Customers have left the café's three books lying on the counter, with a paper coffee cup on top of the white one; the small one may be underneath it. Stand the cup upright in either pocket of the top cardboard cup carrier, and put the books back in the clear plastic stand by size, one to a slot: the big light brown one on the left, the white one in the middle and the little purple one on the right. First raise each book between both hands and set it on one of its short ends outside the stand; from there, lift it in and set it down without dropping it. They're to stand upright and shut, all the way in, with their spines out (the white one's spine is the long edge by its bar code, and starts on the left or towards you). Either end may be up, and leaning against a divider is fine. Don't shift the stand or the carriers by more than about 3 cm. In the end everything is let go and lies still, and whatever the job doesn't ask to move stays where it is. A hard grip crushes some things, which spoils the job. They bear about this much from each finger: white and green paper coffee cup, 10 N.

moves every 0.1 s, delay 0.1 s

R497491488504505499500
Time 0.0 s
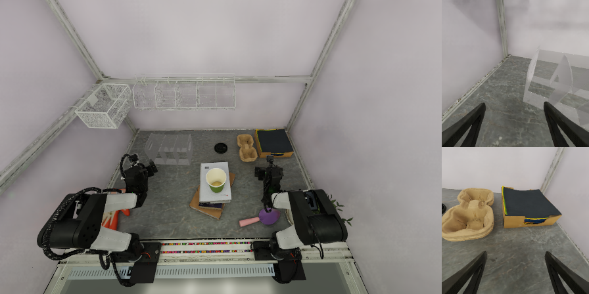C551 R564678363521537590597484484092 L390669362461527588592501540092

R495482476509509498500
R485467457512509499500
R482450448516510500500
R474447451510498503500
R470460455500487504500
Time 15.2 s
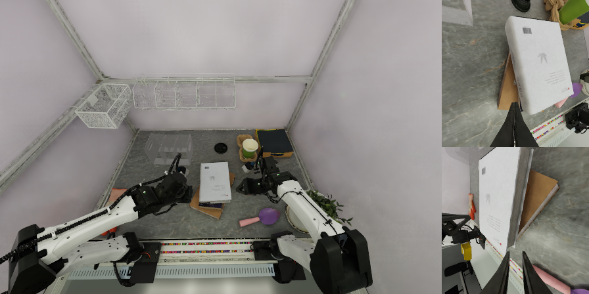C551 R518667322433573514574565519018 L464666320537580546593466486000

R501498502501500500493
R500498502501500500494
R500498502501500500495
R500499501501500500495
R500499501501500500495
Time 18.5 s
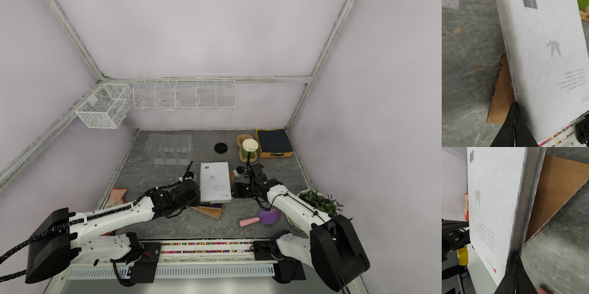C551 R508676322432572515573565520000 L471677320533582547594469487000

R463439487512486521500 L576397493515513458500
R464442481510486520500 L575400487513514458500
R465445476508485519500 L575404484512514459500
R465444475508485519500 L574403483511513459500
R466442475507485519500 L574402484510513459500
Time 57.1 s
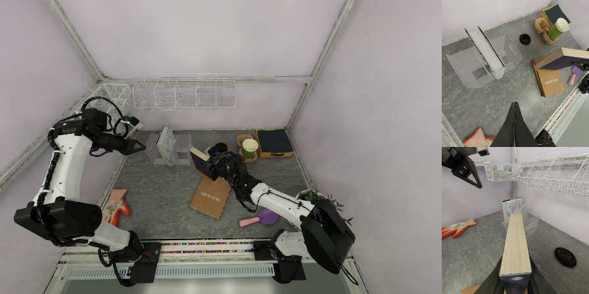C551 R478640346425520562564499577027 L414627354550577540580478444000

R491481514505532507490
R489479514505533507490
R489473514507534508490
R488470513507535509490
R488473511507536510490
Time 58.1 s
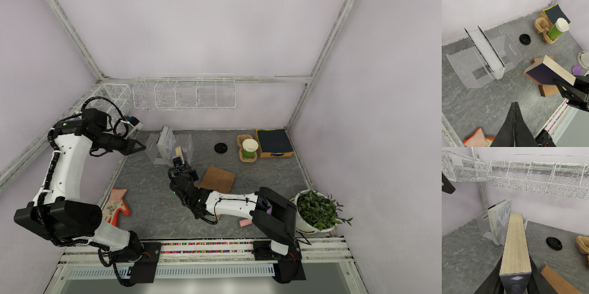C551 R452642344471516594595493531027 L414627354550577540580478444000

R483513508502531501490
R482512509502527502490
R479509509503523503490
R491504507503518502490
R503501502502514500490
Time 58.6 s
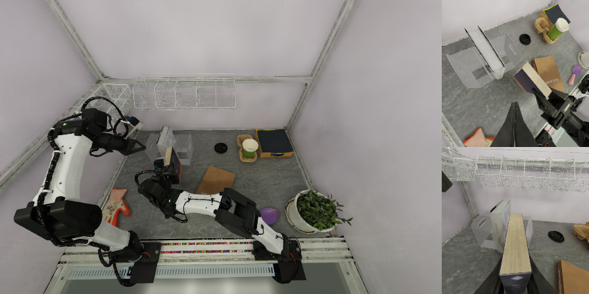C551 R436648347493513599600497508027 L414627354550577540580478444000

R514498500502511498490
R515495501502510499490
R513494501502509499490
R512494501502509499490
R511494501502508499490
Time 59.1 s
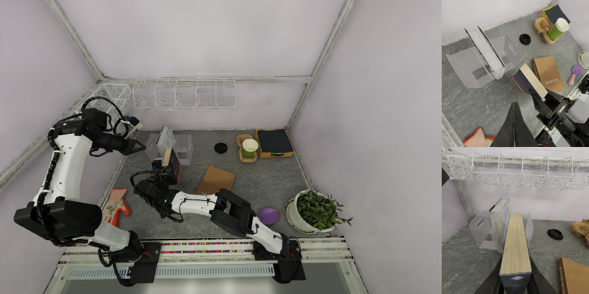C551 R436649348497513599600496503027 L414627354550577540580478444000

R508495501502506500490
R506500500501504499490
R503502500
R501503500
R499502500
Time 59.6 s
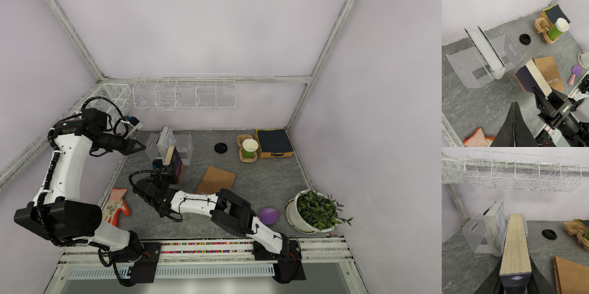C551 R438647348504511599600496497027 L414627354550577540580478444000

R499502500
R499502500
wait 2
R498497507500499501490
R498493514500498502490
R498489528500498503490
R499485539500497504490
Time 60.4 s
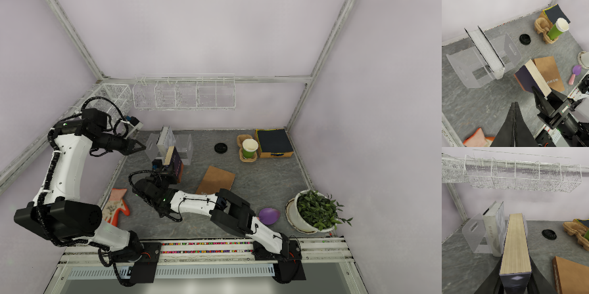C551 R438647348503511599600497497027 L414627354550577540580478444000

R501487551500498503490
R502491556
R500497555499497501490
R497501551499495500490
R495502548499495500490
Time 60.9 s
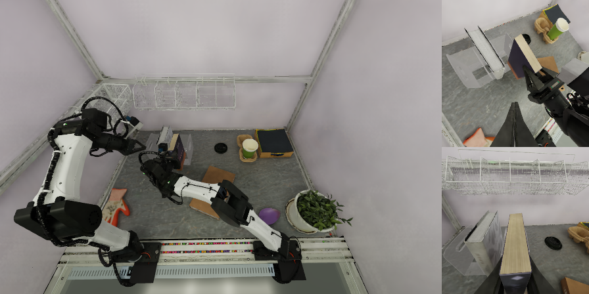C551 R440643368506511599600500493027 L414627354550577540580478444000

R495502547500495500490
R496504544500495500490
R498507542501496501490
R498516531500496500490
R497523521500496499490
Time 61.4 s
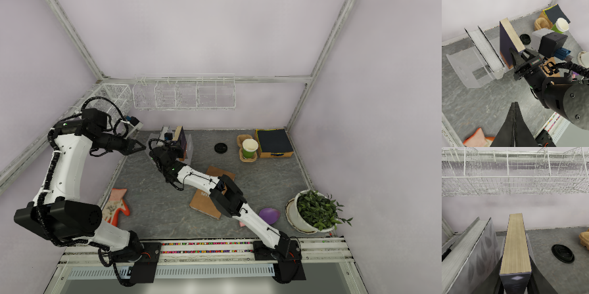C551 R441647385507511599600502493027 L414627354550577540580478444000

R495524511500495499490
R494520507501495501490
R494516505502495503490
R495514504502496503490
R495508503502496503490
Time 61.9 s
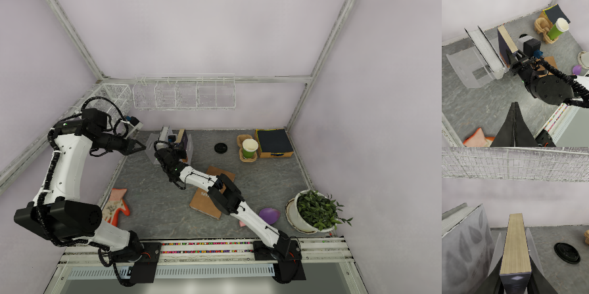C551 R441657388507513599600499493027 L414627354550577540580478444000

R495505503502496502490
R496505503501496502490
R496505503501496501490
R496505503501496501490
R496505503500496501490
